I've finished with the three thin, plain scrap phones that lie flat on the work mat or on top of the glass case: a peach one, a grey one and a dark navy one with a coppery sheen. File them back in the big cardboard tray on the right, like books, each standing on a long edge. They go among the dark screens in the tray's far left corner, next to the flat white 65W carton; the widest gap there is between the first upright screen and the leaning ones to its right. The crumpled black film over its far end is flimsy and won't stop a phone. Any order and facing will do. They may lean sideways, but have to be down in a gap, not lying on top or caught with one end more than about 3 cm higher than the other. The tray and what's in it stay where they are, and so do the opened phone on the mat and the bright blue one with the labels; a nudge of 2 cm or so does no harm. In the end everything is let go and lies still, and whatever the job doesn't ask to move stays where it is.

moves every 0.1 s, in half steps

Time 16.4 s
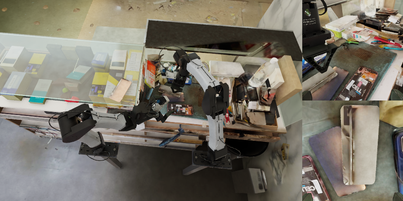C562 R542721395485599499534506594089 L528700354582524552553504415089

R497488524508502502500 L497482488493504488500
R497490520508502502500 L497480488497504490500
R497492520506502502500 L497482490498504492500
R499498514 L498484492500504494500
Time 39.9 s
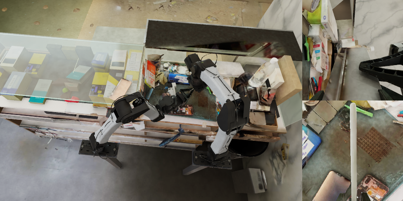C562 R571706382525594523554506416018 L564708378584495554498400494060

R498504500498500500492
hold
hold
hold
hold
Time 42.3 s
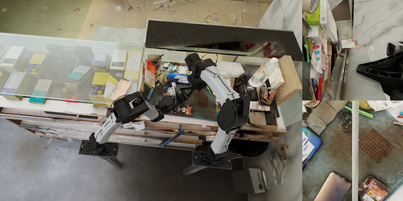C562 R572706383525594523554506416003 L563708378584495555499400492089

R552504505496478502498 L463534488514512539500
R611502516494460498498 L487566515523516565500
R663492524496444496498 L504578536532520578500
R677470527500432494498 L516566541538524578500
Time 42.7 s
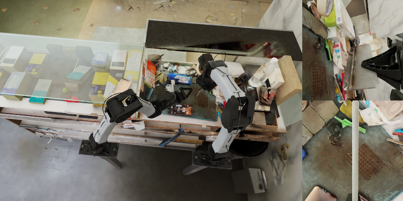C562 R588711385519596518563502422003 L560713381585516549528405484089

R665458526502420496498 L522556537542528578500
R655460528502412496498 L520554535544532578500
R652462536504410498498 L512554535544534576500
R654462548506410496498 L504558536542536576500
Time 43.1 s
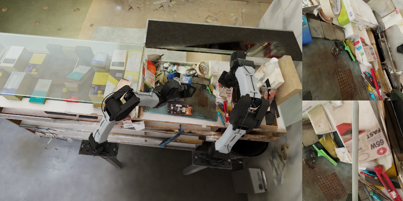C562 R616709388510597521585502447003 L563715387581541543557427462089

R644478539504420496498 L494568530538542578500
R635486531504430496498 L487580527536546580500
R619490524506448496498 L475588521530552580500
R611490520510464497498 L463596514526556579500
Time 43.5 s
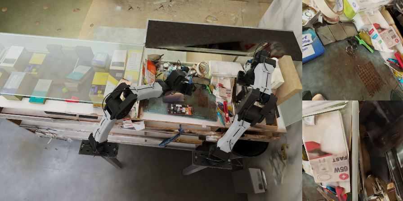C562 R639711391504598519595502470003 L561715391569563536568460438089

R571486516510476497498 L452586506520562575500
R539480514510484495498 L446574501518566571500
R515474513510488495498 L436564493513570567500
R509472514510490497498 L431558486509574565500
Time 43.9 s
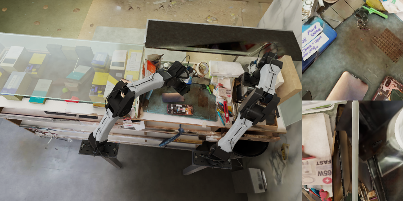C562 R645712391502598519597502476003 L552715391552582523555489417089

R509472514510492497498 L425556484503576562500
R511472515510494497498 L425554484501576562500
R510480508508496496498 L425554484499576560500
R506488504 L423552486499576560500
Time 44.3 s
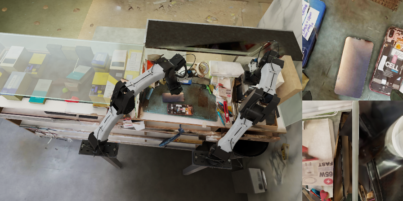C562 R645710393503597523598502479003 L540711387531595509523502403089

R504492502 L446560495500556544500
R504492502 L470566506499534528500
R504492502 L478570505495516522500
R504492502 L478572501489508521500
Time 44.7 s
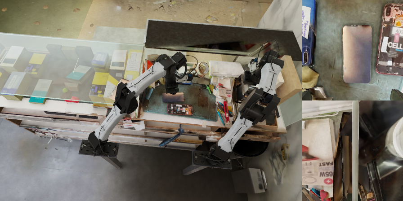C562 R645710393502597523598502480003 L537710387525596509505508400089

R504492502 L478572499487504519500
R504494500 L480574497487502519500
R502496500 L482566497489500515500
R502496498 L484546495491500514500
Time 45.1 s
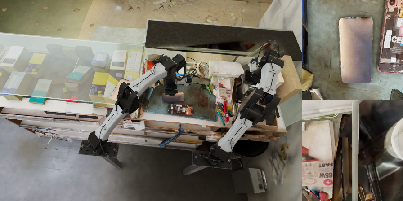C562 R645709393503597523598502480003 L535717387519598506503505400089

R502496498 L490526496494500508500
R500496498 L496510498
R500496498 L502496502
L504490502
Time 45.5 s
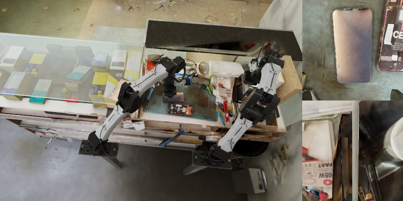C562 R645709393503597524598502480003 L534720387515599503503502400089

L504490500
L504490500
L502492500
L502492500
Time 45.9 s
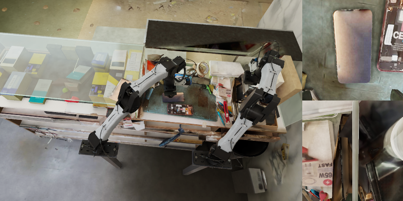C562 R645709393503597524598502480003 L534720387516599503503503400089

L502494500
L500496500
L500496498
hold
R500498498 L504518500498498500488
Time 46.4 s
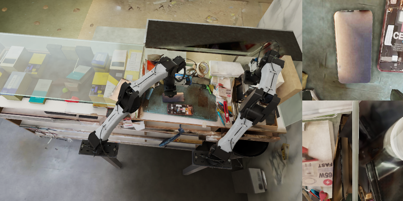C562 R645709393503597524598502480003 L534720387516599504503503400087

R500500498 L508538500498498502488
R500516498 L510560499496498504494
R500532498 L506574494494498508500
R498548492 L504578492492498508500
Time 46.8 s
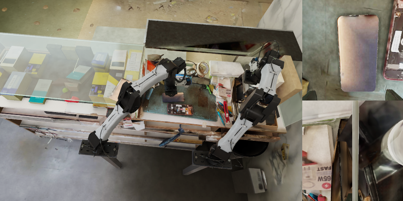C562 R646710394505596526598501480003 L536724389518598505504505400078

R495556488494498504498 L504580490492498510500
R497564488496498508498 L501572488492498510500
R497564490496498510498 L501560488494498508500
R497560490497498512498 L499550486494498508500
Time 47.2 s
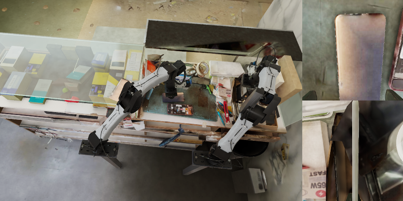C562 R647717393503596526598503479003 L537730389516599504504503400078

R494546492497498510498 L499540486494500506500
R490548492495496512498 L499538486496500506500
R490548494495496512498 L499538486496500506500
R492552494496496510498 L499532486496500506500
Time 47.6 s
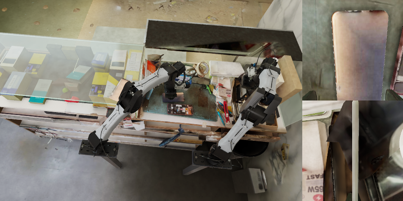C562 R647720393501596528597505478003 L536732389516599503505503400078

R490554492494496510498 L501526488
R491556490491496512498 L501526488
R490556492491496512498 L501528488496500504500
R492560494491496512498 L501526488496500504500
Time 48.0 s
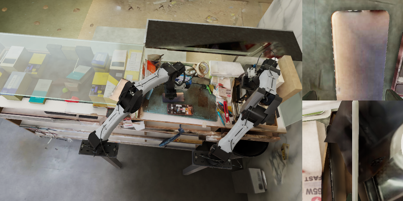C562 R648721393500596529597507478003 L536733389516599503505503400078

R490564492491496512498 L501526488
R489564489489496511498 L501526488496500504500
R487562489487496511498 L499524486496500506500
R489556489490496509498 L501524486496500506500
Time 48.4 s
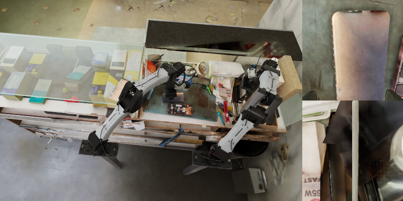C562 R648722394499595530597508478003 L537733389516599503505503400078

R488556491490496509498 L501524488
R489558489488496509498 L499524490
R489554489488496509498 L496522492
R490548492490496507498 L496514494
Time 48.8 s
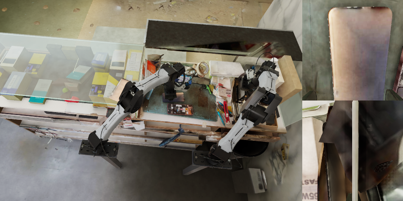C562 R647727393497596528597509479003 L536735388514599502505501400078

R492530494494498506498 L498508496
R496512498 L500504496
hold
hold
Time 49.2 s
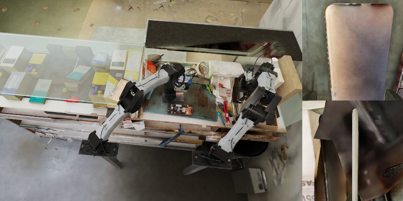C562 R646729392495596526597511480003 L536736388513599501506501400078

hold
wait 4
L502498496
L503500490
L502500492
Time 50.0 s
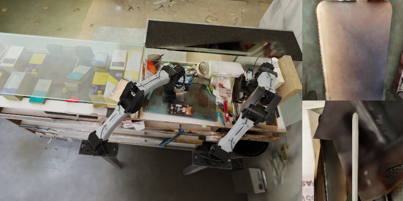C562 R646729392495596526597511480003 L535739387512599500505500400078

L504494496
L504490504504500494500
L504492504504500494500
L502496502
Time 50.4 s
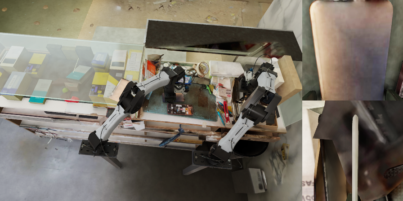C562 R646729392495596526597511480003 L536740386512599501505501400078

L500502502
L500508500
L498512500
L498512498
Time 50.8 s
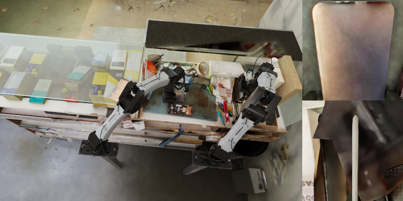C562 R646729392495596526597511480003 L536740387514599503505502400078

L498512498
L498512498
L498512498
L498512498
L498512498
L498512498
L498512498
L498512498
L498512498
L498512498
L498512498
L498512498
L498512498498500500460
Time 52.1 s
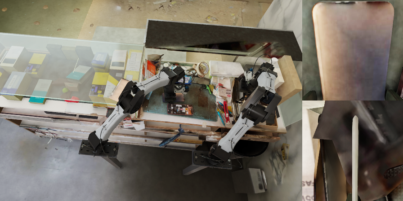C562 R646729392495596526597511480003 L536740387514599503505502400073

L498512498498500500460
L494510498498500502460
L494510498498500502460
L494510498498500502460
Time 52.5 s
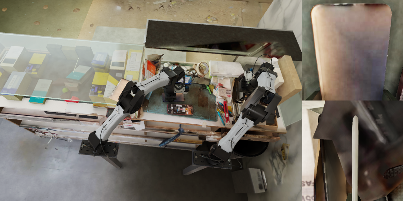C562 R646729392495596526597511480003 L537740387515599503505502400067

L494510498
L494510498
L494510498
L494510498
L494510498
L494510498
L494510498
L494510498
L494510498
L494510498
L494510498
L494510498
L494510498
R500498500500500500514 L494486498
R500500500500500500511 L494460498
R502500500500500500507 L498434502
